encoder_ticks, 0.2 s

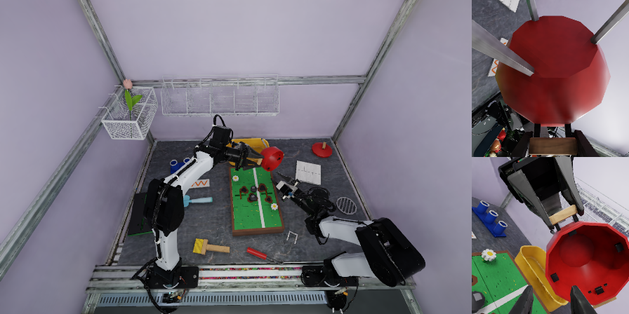R joints 22 79 18 67 -22 -36, 324 -109 211, 73 68 10, 49 -61 62, 30. L joints -26 111 95 -22 65 -76, 367 -42 264, -9 -96 -25, 33 -27 90, 36. Camera -118 54 877, 64 0 -77, -1 -100 -1
2295,2952,2257,2810,1798,1642,30,1755,3307,3127,1802,2785,1188,36

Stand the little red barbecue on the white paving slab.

2316,3021,2321,2812,1824,1640,30,1755,3302,3126,1825,2784,1191,0
